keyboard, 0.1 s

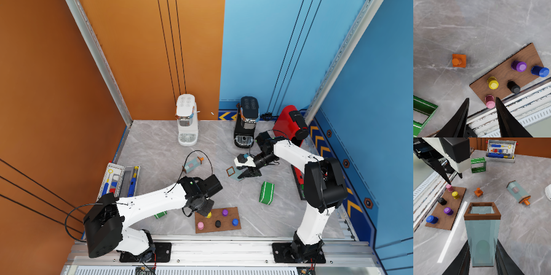R 146 757 421, -77 61 -19, -25 -1 97, 36. L -21 790 279, 12 98 17, 86 -2 -52, 44. Camera 877, 0 76 64, 100 0 0

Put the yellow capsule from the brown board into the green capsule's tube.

R> x36 L> d2 f3 s2 i1 e1 l1
